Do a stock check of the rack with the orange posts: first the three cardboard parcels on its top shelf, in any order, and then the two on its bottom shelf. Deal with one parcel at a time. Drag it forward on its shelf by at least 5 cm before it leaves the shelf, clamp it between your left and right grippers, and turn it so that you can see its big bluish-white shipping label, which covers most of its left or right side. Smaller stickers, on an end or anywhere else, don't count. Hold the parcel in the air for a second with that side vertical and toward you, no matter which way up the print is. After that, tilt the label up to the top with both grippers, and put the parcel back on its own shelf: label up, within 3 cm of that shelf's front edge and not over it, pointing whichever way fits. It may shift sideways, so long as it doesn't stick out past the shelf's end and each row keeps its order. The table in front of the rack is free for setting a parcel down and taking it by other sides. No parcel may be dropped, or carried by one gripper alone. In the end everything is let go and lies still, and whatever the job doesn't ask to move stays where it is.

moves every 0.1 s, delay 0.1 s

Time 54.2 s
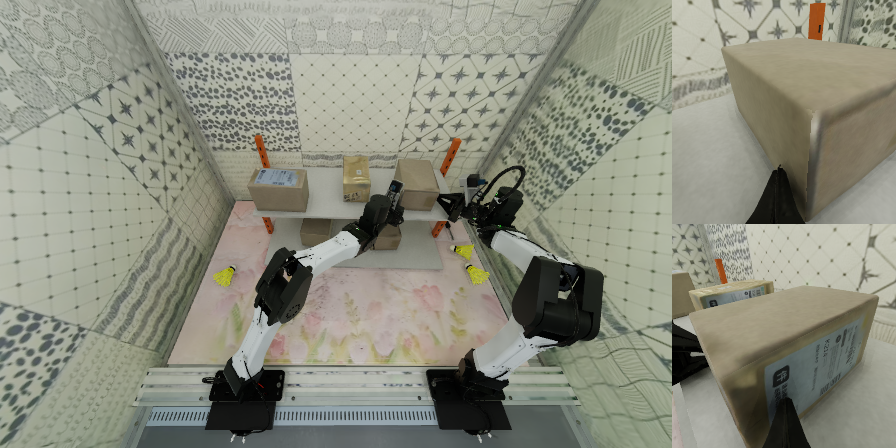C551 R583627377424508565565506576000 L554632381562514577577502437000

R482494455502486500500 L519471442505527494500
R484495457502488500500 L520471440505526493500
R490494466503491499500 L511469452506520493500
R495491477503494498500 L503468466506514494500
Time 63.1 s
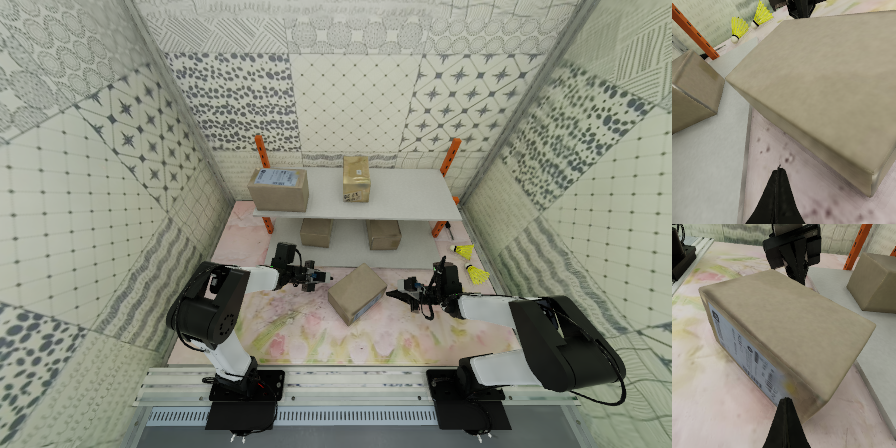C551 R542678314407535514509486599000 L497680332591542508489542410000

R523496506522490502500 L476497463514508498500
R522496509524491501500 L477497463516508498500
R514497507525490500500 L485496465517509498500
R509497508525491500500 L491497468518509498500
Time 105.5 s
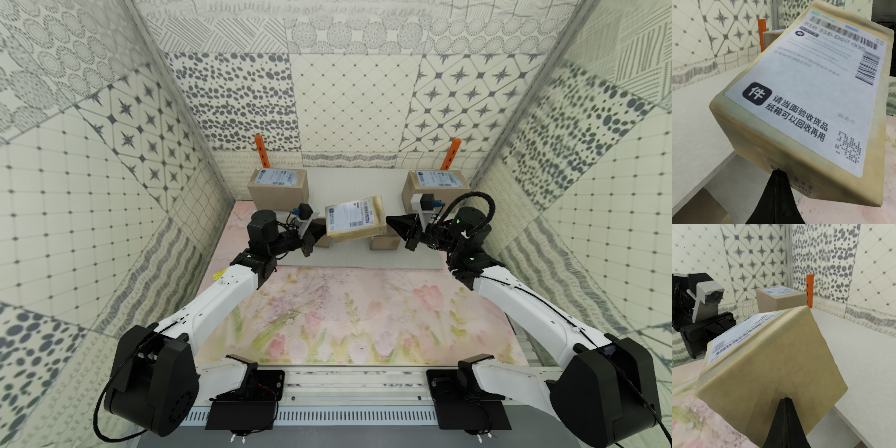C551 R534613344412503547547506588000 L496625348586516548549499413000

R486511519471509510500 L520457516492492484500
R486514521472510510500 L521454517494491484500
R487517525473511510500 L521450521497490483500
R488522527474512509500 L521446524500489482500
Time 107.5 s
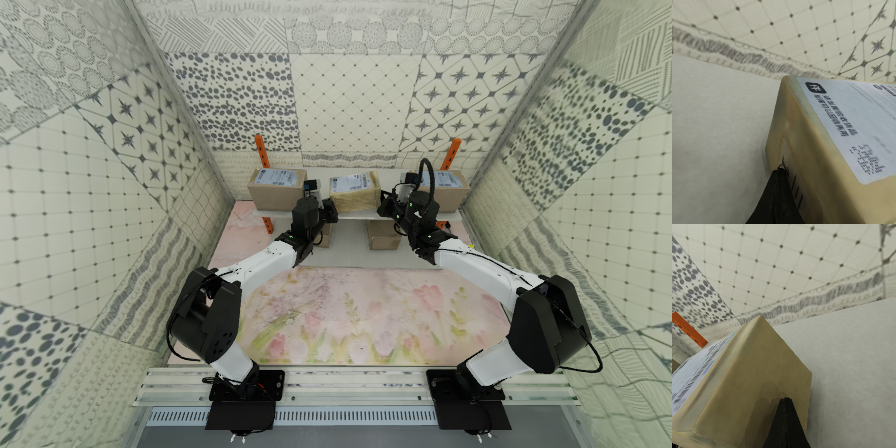C551 R536622380463514592586543528000 L496630382536517592588461472000

R498528497493496496500 L502500500502504500500
R500521498495497497500 L499499501502503500500
R502517499496497498500 L497498501502502500500
R505513500497498498500 L494498502
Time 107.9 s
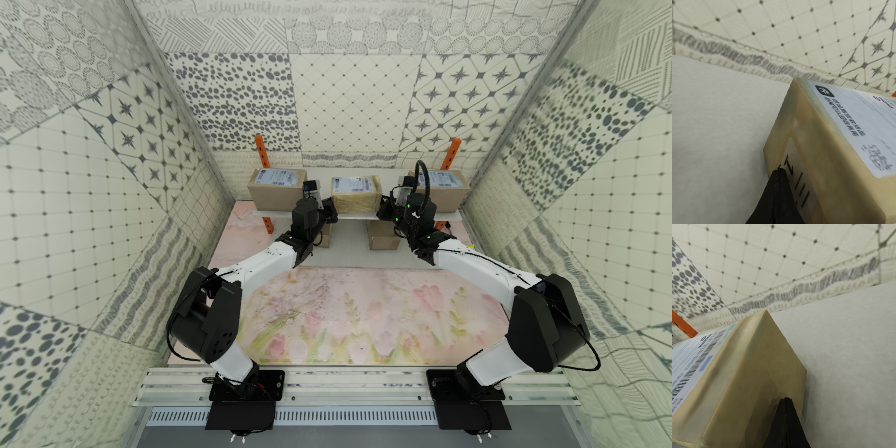C551 R536626380464519591587542526000 L496630382536516592588461472000

R506512500498498498500 L494498502
R508511501 L492498502502501501500
R510509502 L490498503
R511507502499500499500 L489497503
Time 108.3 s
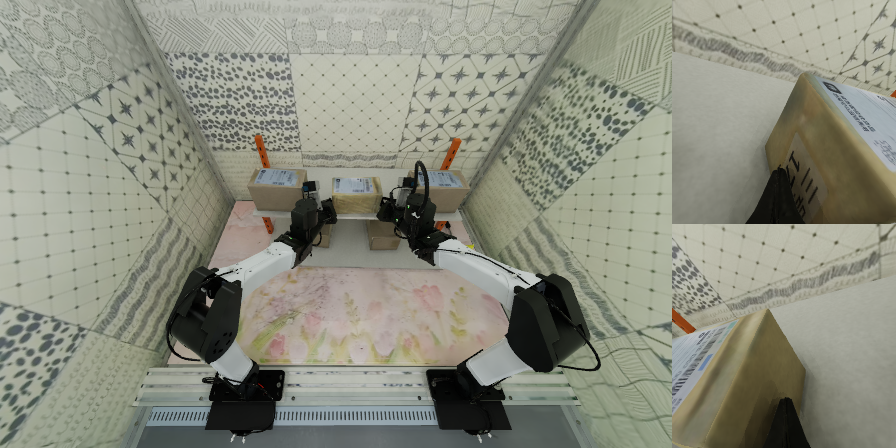C551 R536627380463520591587541526000 L496631382537517591588461472000

R510507502 L490495503
R510507502 L492492503
R510507502 L492491503503500500500
R510507502 L492491503503500500500
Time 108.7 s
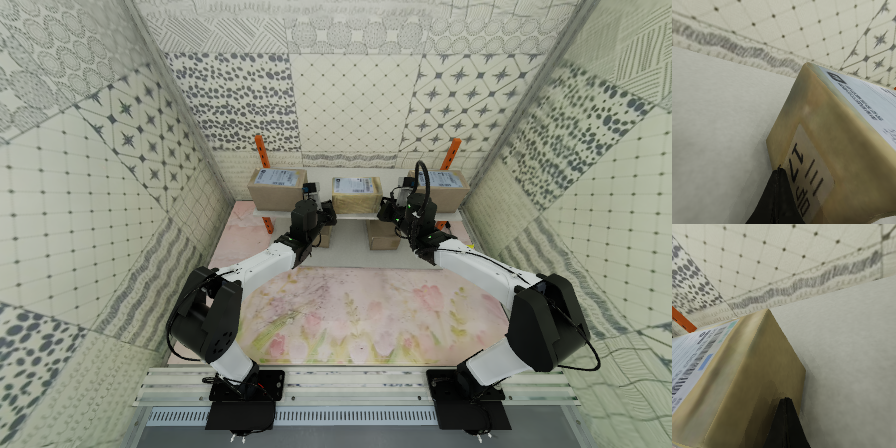C551 R536627380462520590587542527000 L496632382538518591588461471000

R510507502 L492491503503499500500
R508507501 L494491502503499500500
R507504501 L496491501503499500500
R506500502 L497492501
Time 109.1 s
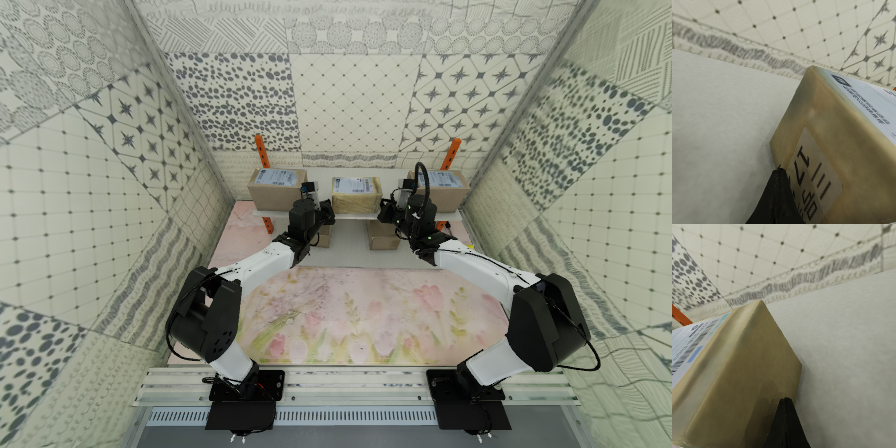C551 R537630379462523590587541527000 L494632383538518591588462471000

R504497502 L498493500
R502497501 L498494500
R501497501 L499496500
R501497501
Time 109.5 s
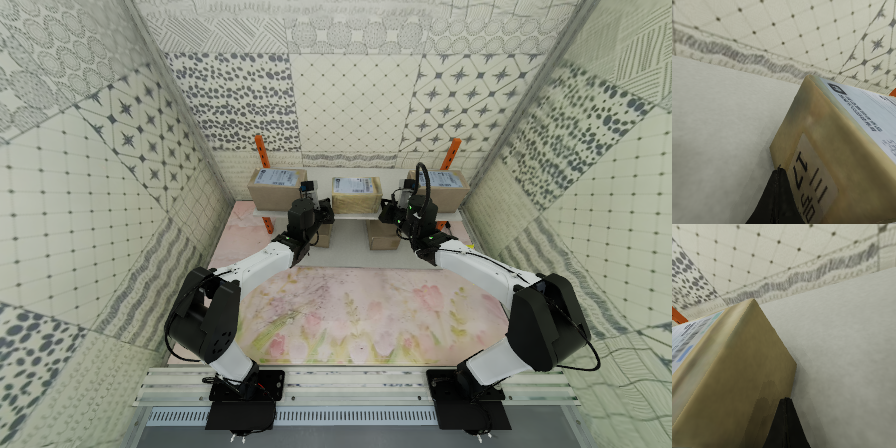C551 R538630380462523590587541526000 L494630383538516591588463470000

R501497500
R500498500
hold
hold
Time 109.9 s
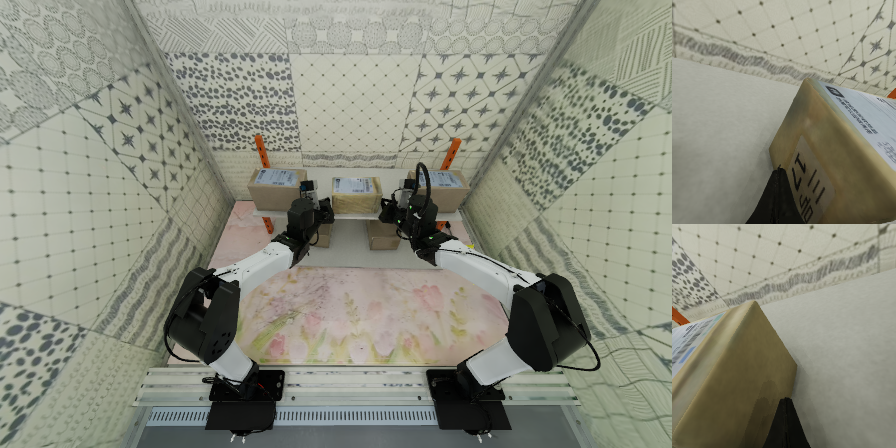C551 R538629380462522590587541527000 L494630383538516591588462470000

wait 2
R502499492501499499500 L499500492
R503498484 L498499484500501501500
R504497471502497497500 L496499470501503502500
R503492463504496497500 L495498461502504504500
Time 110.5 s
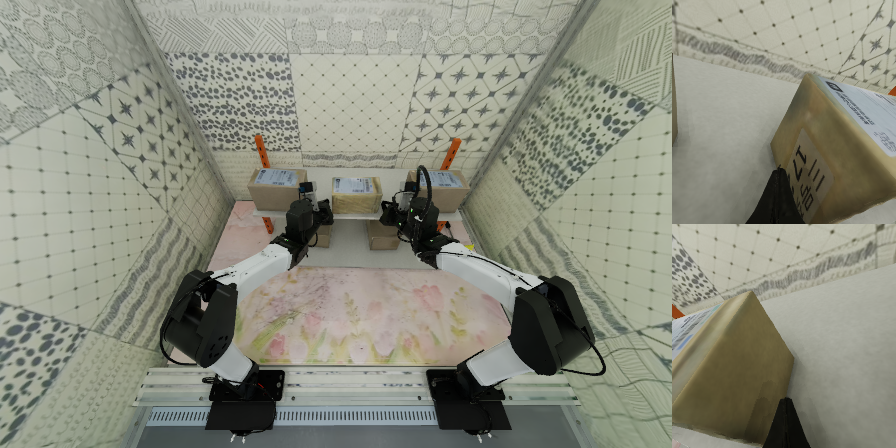C551 R539631377462523590588540527000 L493630380538516591588463470000

R503491460504496496500 L495498458502505504500
R496496459504495496500 L497501458502506505500
R491502460504495495500 L495507458502507505500
R489510460503495494500 L495514457501508506500
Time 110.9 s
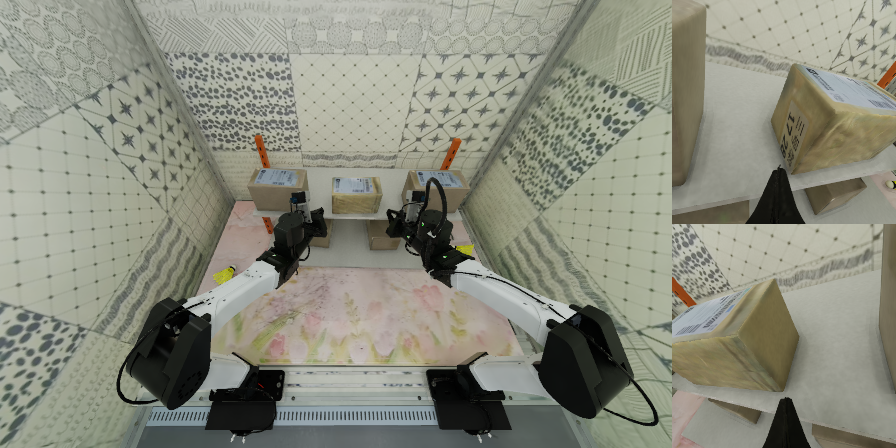C551 R540629364459520589588536532000 L489628367540515591588467467000

R493508474502497495500 L499512471501507505500
R489511480503498496500 L497516477501508505500
R483516483504498496500 L493523479502509505500
R477524478504497495500 L488532475501509506500
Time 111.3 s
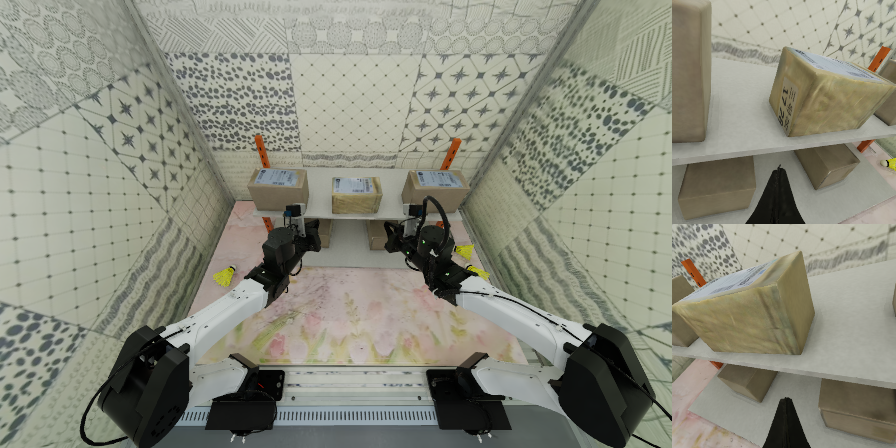C551 R536632354456520587587531537000 L486631357544515589588471461000

R473527484505497495500 L484532481502509506500
R473526492506498495500 L486527488504510505500
R472529498506499495500 L486527492505510504500
R480522500504500497500 L493520494504509503500
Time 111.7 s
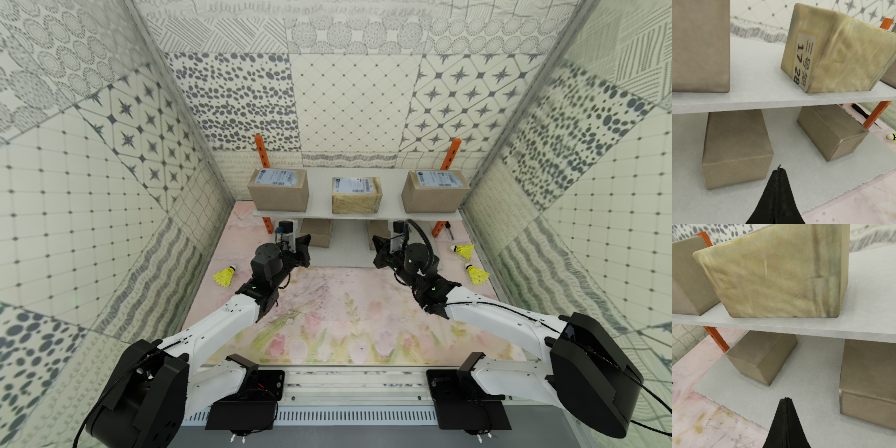C551 R527642348451520585587525543000 L478642352547517586587477457000

R480520503504500498500 L495523497504510503500
R478520505505499498500 L493526501504510503500
R471528505505498497500 L487534502503510504500
R477524504504498497500 L492526500502509503500
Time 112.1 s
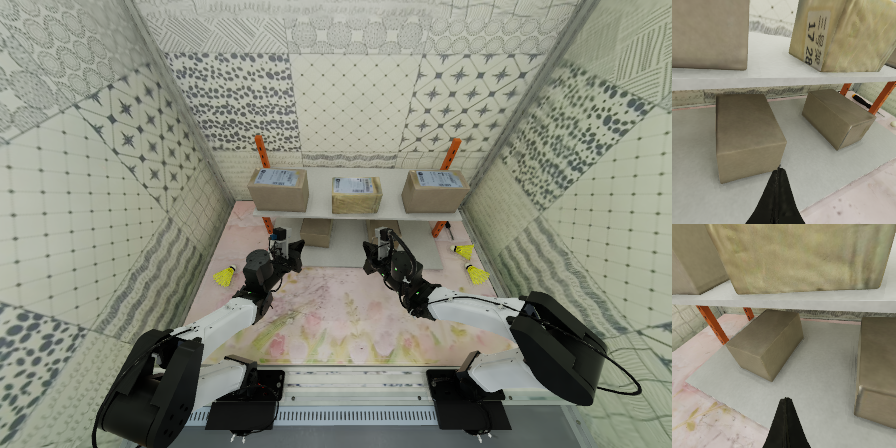C551 R520651348450520584586520546000 L472650352551517585586480452000

R476520506505498498500 L494522501504510503500
R475516509506498499500 L494521504506511503500
R468522511506497498500 L488531506505511504500
R474516509505498499500 L493527502503510503500
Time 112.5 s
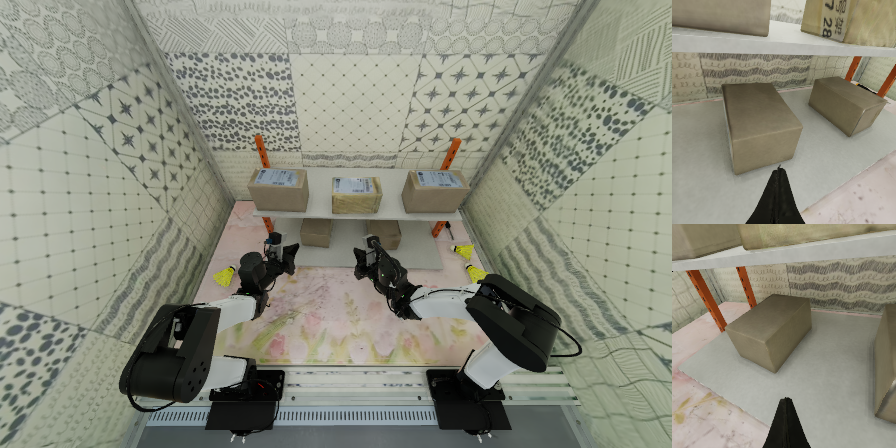C551 R512662349448521583585515550000 L466661355555517582584484448000

R474515512506498499500 L495522505505511503500
R474515516507497499500 L494521509506512503500
R469522519507496498500 L489528515506511504500
R475520513505496497500 L493519513505510503500
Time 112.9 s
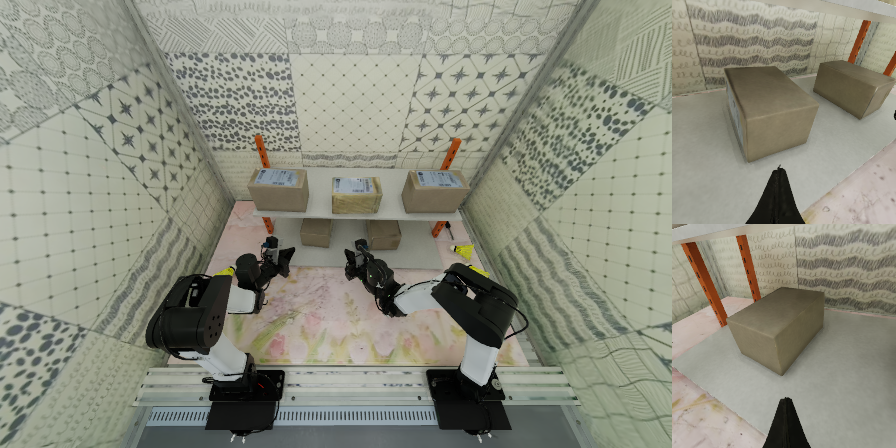C551 R506668353447519582585511552000 L461668357559518579581487443000

R478516512505496497500 L498512515507510503500
R480510513505495498500 L500509516507511503500
R479511515505495498500 L499514518505510503500
R483515513503495497500 L498517514502508503500
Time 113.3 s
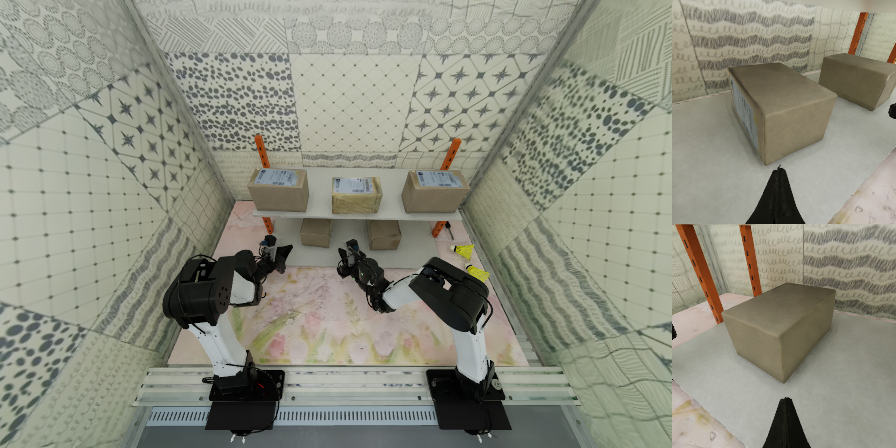C551 R501673357445516582584506555000 L458672363563515576577494437000

R486516510502495497500 L500516510501507502500
R489513508501496498500 L502514507500506502500
R492511509501497498500 L502515506499506501500
R493510508501497498500 L502514505498505501500
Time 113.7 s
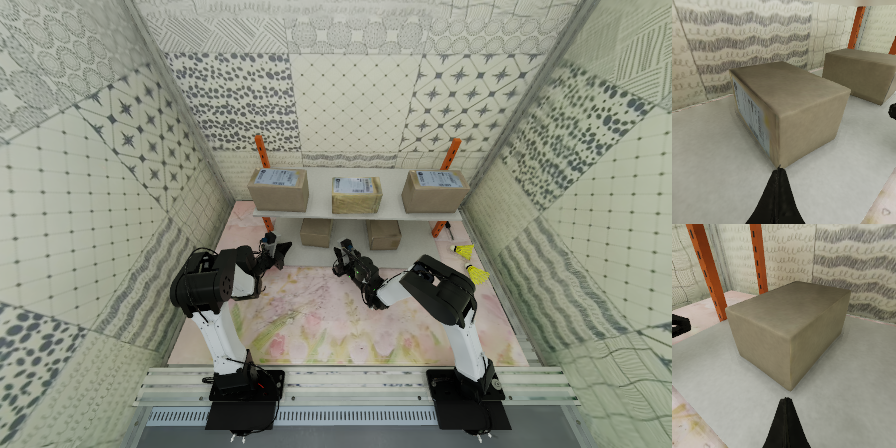C551 R497676360443516581582502558000 L457674367566514574575499434000

R494510509500497498500 L501516506497505500500
R494512508500497498500 L501517506496504500500
R494512508500497498500 L502518506496504500500
R494513506499498498500 L502518503495504500500
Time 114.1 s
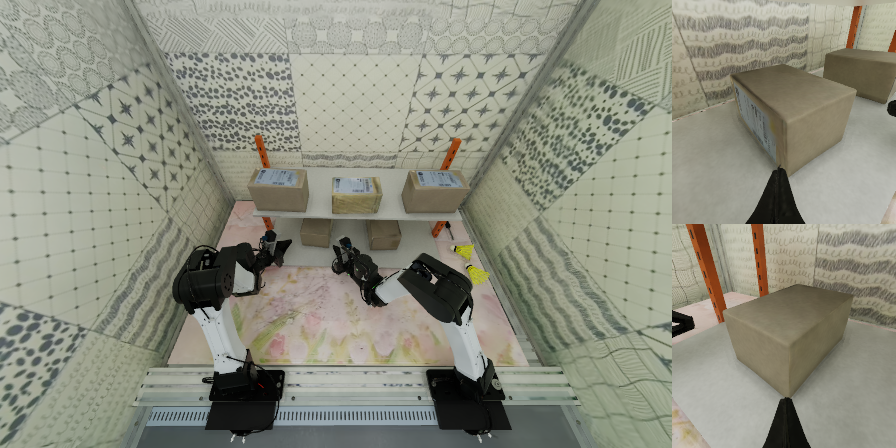C551 R496676362442514580581501559000 L457674370567512573573502432000

R495512504 L503517500495503500500
R496511503 L502516498494503499500
R496511502 L502516498494503499500
R497512502 L502516498494502499500
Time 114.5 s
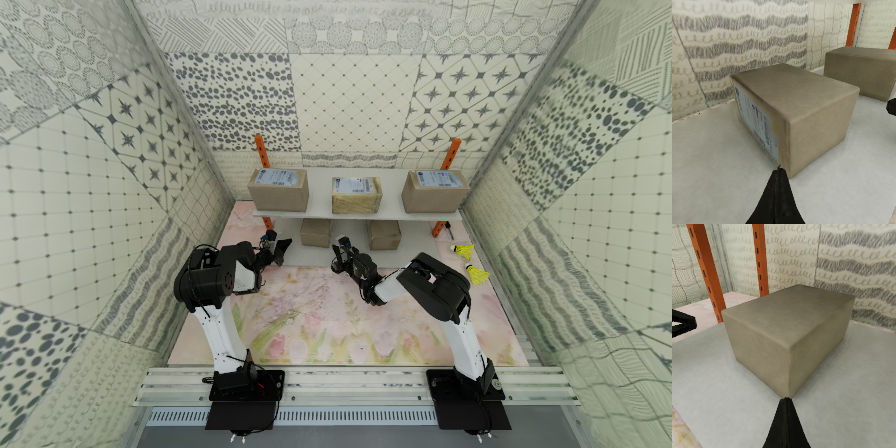C551 R495676363441514580581500559000 L457675371568513572572503431000

R498511501 L502515498495502499500
R499508501 L502513498495502499500
R499503501 L502509499497501499500
L501503500
